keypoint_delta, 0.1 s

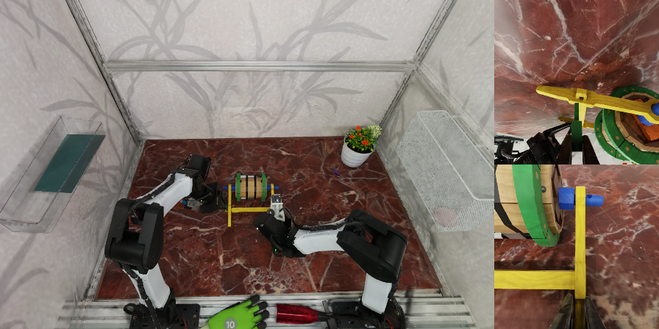R 105 857 448, -1 59 81, 100 -1 3, 10. L -82 804 460, 52 85 10, 0 -12 99, 9. Camera 885, 0 78 63, 100 -1 0

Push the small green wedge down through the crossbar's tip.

R502501500508498502492498501 L500500500500501495499500509
